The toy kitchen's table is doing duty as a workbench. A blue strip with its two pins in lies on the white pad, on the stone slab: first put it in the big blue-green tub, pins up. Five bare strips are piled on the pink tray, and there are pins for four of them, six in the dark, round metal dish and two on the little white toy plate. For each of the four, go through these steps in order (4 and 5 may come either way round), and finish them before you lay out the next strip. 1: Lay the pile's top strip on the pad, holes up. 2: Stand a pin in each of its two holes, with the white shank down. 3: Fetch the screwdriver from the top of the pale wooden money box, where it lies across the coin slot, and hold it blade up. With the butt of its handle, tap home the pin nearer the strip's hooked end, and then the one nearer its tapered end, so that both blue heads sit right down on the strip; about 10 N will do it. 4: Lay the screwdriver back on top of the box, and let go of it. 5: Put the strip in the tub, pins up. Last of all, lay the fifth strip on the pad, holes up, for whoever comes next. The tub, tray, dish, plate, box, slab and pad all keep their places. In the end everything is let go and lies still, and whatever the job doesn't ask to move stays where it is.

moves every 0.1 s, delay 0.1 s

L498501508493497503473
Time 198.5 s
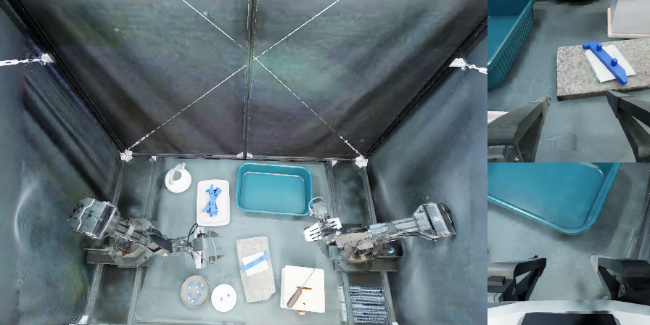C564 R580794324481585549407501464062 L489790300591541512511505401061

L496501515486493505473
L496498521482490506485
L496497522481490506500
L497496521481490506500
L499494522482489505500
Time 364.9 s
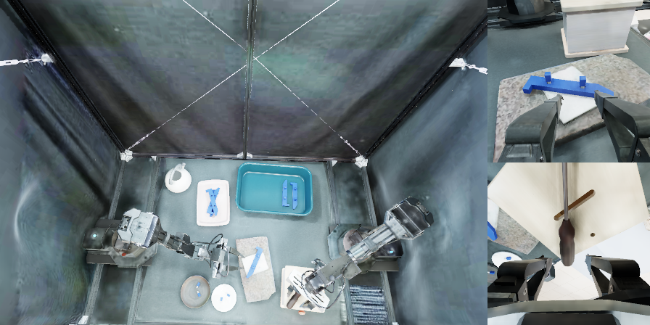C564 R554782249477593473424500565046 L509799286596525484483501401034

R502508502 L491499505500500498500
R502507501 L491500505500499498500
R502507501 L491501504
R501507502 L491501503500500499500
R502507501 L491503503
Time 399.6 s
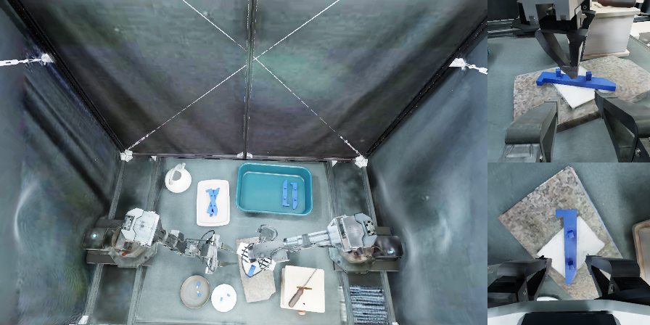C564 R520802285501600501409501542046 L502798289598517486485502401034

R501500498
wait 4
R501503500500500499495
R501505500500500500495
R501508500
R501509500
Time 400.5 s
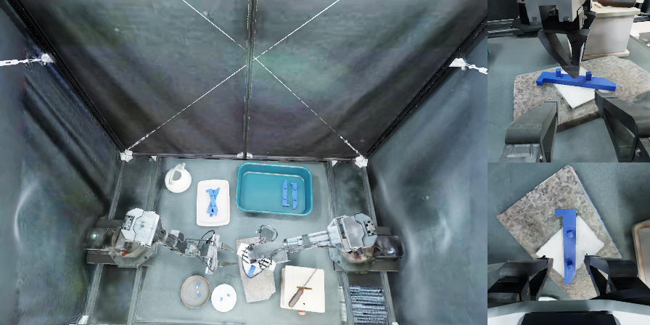C564 R520803285501600501409500542042 L502798289598517486485502401034

R500508500
R500509500
R501509500
R501510500
R501510500
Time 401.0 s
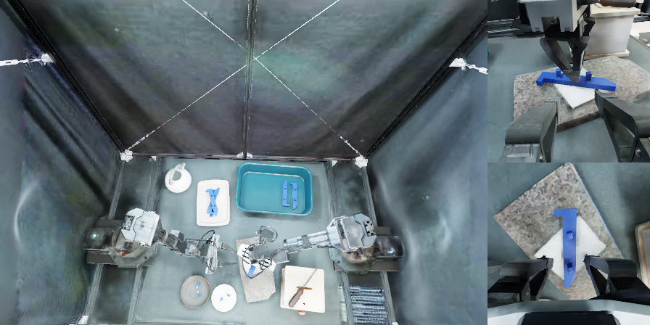C564 R520805284501600501409500541042 L502798289598517486485502401034

R501509500
R501510501
R501509501
R501510501
R501509501
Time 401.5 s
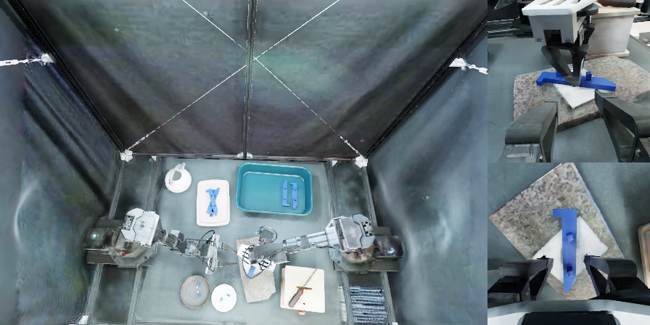C564 R520807285501600501409500541042 L502798289598517486485502401034

R501508501
R501506501
R501505501
R501505501
R501504501
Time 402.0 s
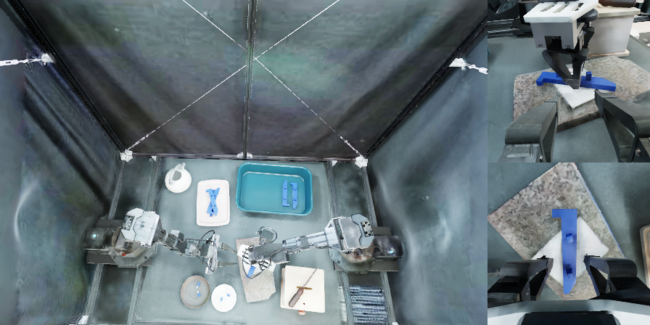C564 R520808285501600501409500541042 L502798289598517486485502401034

R501503501
hold
hold
hold
hold
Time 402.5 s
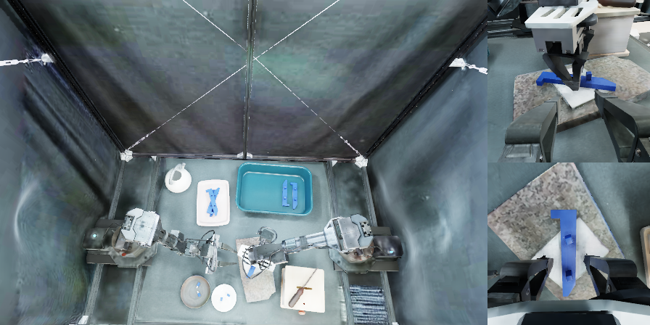C564 R521809285501600502409501541042 L502798289598517486485502401034

hold
R499500500500500500460
R499500500500500499460
R500500500500500499473
R499499500500500500482
R498499500500500501482
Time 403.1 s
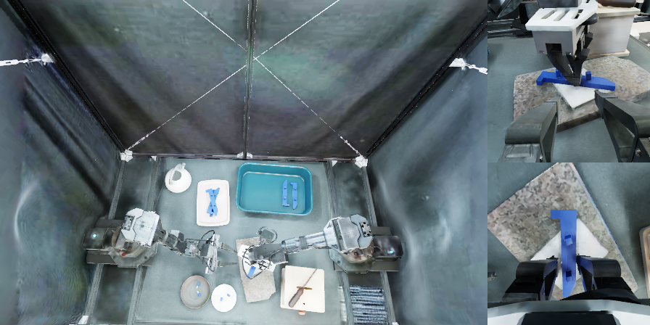C564 R521809285502600502409501541019 L502798289598517486485502401034

R498499499500500501482
R498491500
R498484499
R498477499
R498472499
R501459513
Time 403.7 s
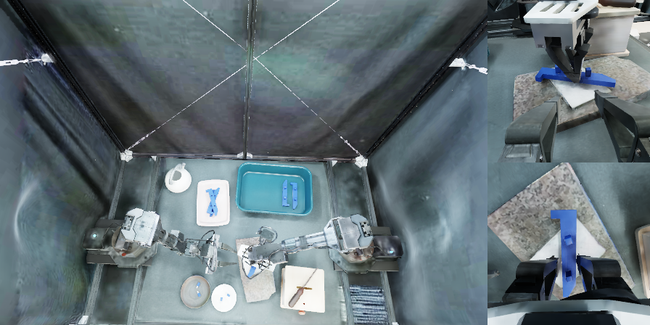C564 R521806285504600502409503541019 L502798289598517486485502401034

R505449526
R508442537
R509441542
R505459528
R502477513
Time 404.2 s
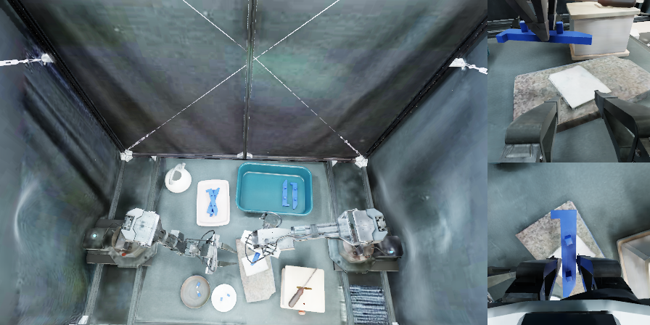C564 R524787297504600502409503542019 L502798289598517486485502401034

R499489503
R499491501
R498492501
R499494501
R499496501
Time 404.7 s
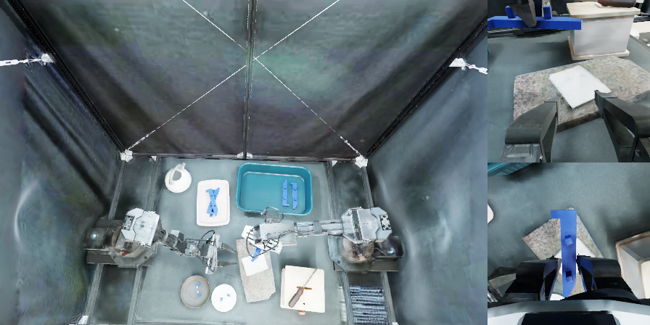C564 R524785298502600502409501541019 L502798289598517486485502401034

R500498501
hold
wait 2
R500501503
R499502512500498499490
R500503526500497499490
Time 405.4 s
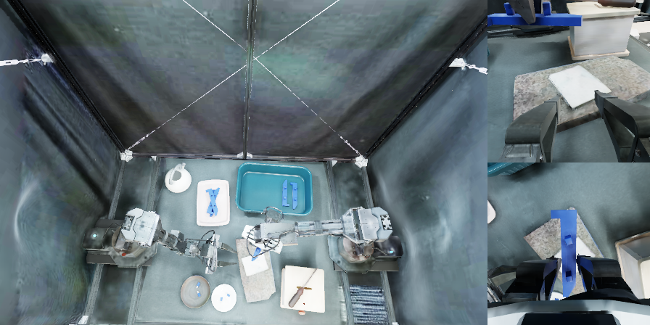C564 R524784299501600502408501540019 L502798289598517486485502401034

R500505540500495499490
R502508551500494499490
R506510559499493499490
R510512565499493499490
R516515569500492498490
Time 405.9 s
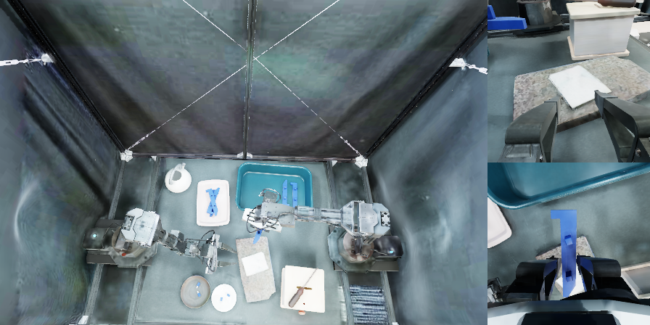C564 R525784321500600501404500528019 L502798289598517486485502401034

R521516569500492498490
R525516567499492498490
R530516564499492498490
R532517558499492497490
R531516549499493497490
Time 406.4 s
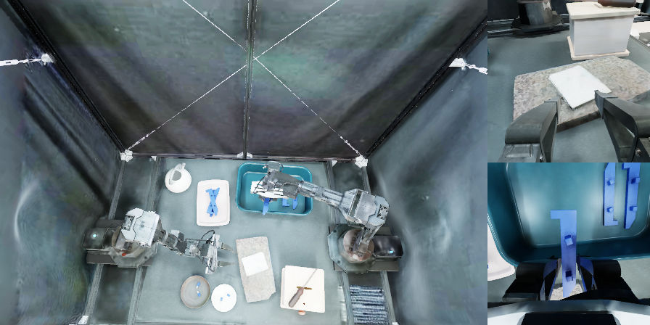C564 R535787351499600502401499513019 L502798289598517486485502401034

R529516540499494498490
R524514529499496498490
R517513517498498498490
R509512506498499498490
R505511500
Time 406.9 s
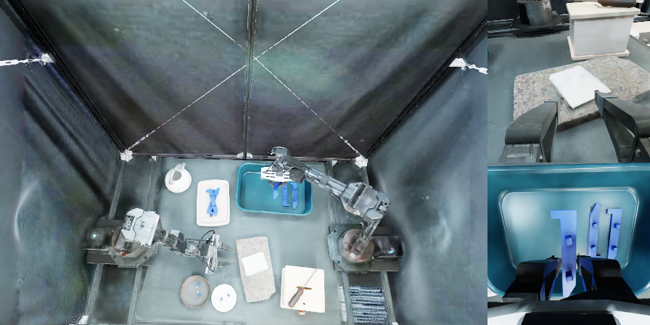C564 R544788364499600502400499507019 L502798289598517486485502401034

R503510498
R503510498
R502510497
R502510497
R502508498
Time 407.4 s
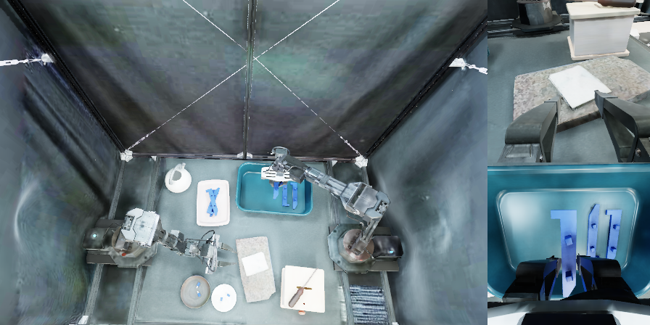C564 R544790364500600501400500507019 L502798289598517486485502401034

R501505499
R501502500
hold
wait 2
R500506500
R500512500
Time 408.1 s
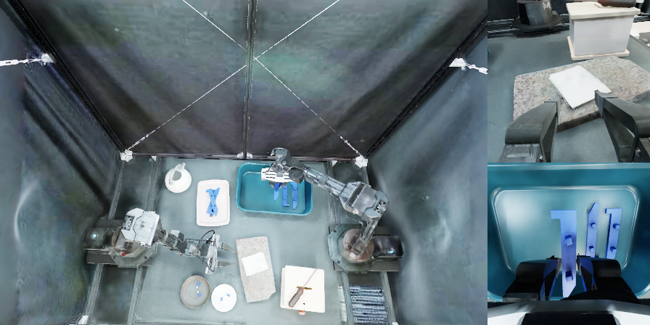C564 R544791363501600501400501507019 L502798289598517486485502401034

R500516500
R500517500
R500516501
R500517500
R500517500
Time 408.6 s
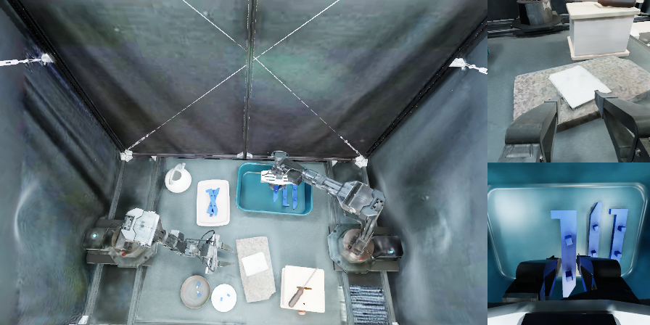C564 R544798363501600501400501507019 L502798289598517486485502401034

R500516500
R500517500
R499517500
R499516500
R500517500
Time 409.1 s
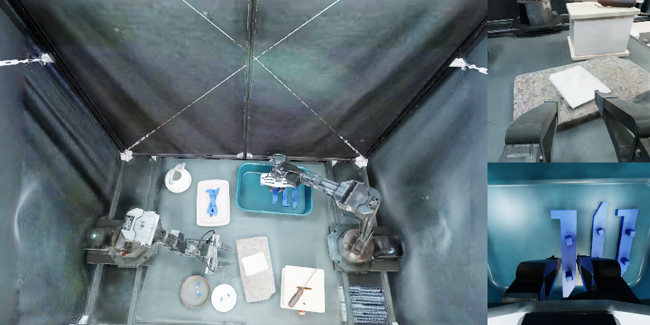C564 R545806364501600501400501507019 L502798289598517486485502401034

R500517500
R500517499
R500517499
R500516499
R500510499
